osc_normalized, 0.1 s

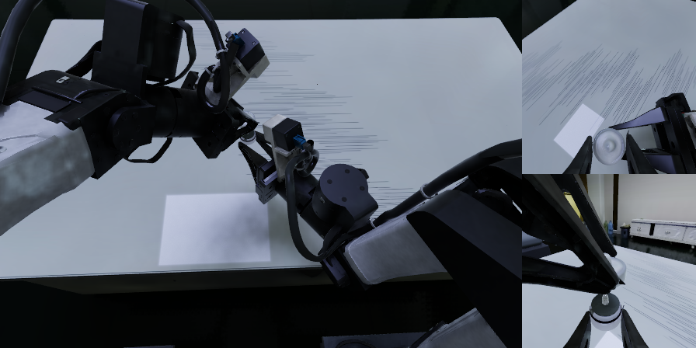R 344 -6 143, 78 62 -2, 62 -78 -1, 26. L 351 4 201, 43 -64 -64, -83 -55 -1, 30. Camera 64 0 561, 47 -4 -88, -5 -100 3

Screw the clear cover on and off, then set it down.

[0.000, 0.000, 0.000, 0.000, 0.000, 0.000, 1.00, 0.000, 0.002, -0.026, 0.000, 0.000, 0.000, 0.44]
